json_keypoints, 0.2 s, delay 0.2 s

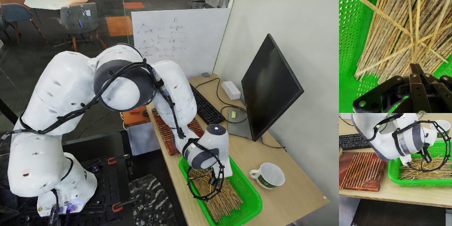R 603 -150 89, 16 -28 -95, 86 50 0, 3. Camera 249 -327 875, 25 62 -74, 95 -31 6
{"arm": {"points": [582.9, -116.5, 202.9, 592.9, -155.2, 89.2, 612.4, -143.8, 89.3]}}

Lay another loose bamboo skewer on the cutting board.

{"arm": {"points": [599.3, -145.1, 236.6, 610.4, -182.6, 122.7, 627.5, -172.0, 122.7]}}
